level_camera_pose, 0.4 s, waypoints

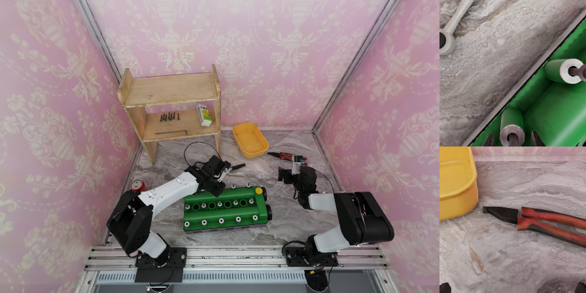R 353 797 503, -3 44 90, 100 2 3, 95. L -11 771 389, 27 91 31, 76 0 -65, 29. Camera 885, 0 77 63, 100 0 0
R588699376497544590600502503095 L497693347527591531576500435029

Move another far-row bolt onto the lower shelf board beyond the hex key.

L497692348527591532576500435030
